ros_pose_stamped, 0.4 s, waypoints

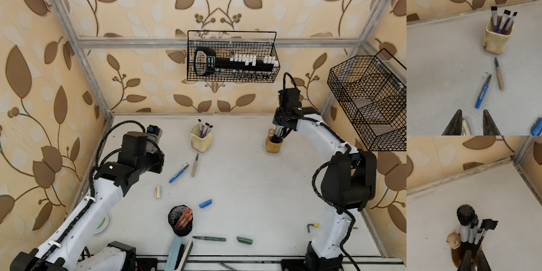R 518 -291 202, 66 -28 -69, -38 -93 1, 7. L 320 214 223, 73 -21 -65, -28 -96 0, 23. Camera -141 44 857, 66 1 -75, 1 -100 -1
right_pose: {position: {x: 0.5182, y: -0.2915, z: 0.2019}, orientation: {x: 0.903, y: -0.175, z: 0.384, w: 0.083}}
right_gripper: {position: 0.0075}
left_pose: {position: {x: 0.3196, y: 0.2142, z: 0.2226}, orientation: {x: 0.898, y: -0.128, z: 0.416, w: 0.057}}
left_gripper: {position: 0.0229}

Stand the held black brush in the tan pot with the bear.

right_pose: {position: {x: 0.5340, y: -0.2849, z: 0.1521}, orientation: {x: 0.915, y: -0.166, z: 0.363, w: 0.052}}
right_gripper: {position: 0.0000}
left_gripper: {position: 0.0232}
